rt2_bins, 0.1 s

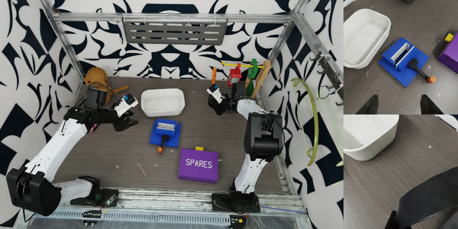R 460 -222 111, 49 55 -68, 76 -65 1, 6. L 280 143 235, 39 -65 -66, -85 -52 1, 50. Camera -169 -36 925, 56 2 -82, 4 -100 0

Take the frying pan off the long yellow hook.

0 117 123 125 118 141 116 255 128 128 128 128 128 128 115
